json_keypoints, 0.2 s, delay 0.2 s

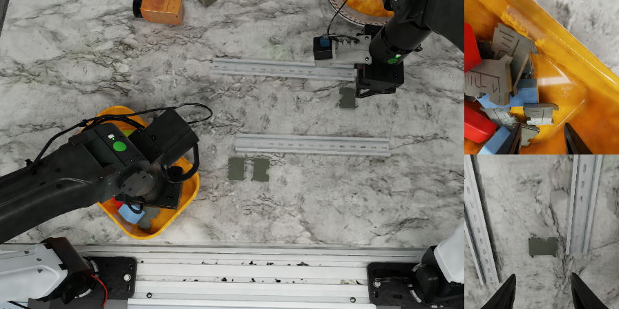R 354 -199 80, 1 17 -98, 100 -8 0, 55. L 147 160 42, 5 0 -100, -9 -100 0, 43. Camera 7 -6 712, 30 6 -95, 2 -100 -5
{"right": {"points": [352.4, -220.3, 197.8, 316.6, -196.4, 79.6, 391.5, -202.3, 79.6]}, "left": {"points": [141.7, 160.1, 161.9, 144.3, 128.2, 42.0, 150.0, 191.2, 42.0]}}

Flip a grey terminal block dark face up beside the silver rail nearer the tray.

{"right": {"points": [352.4, -220.3, 198.0, 316.5, -196.4, 79.9, 391.1, -202.4, 79.8]}, "left": {"points": [145.6, 160.7, 147.2, 147.9, 128.6, 27.3, 152.9, 192.5, 27.4]}}
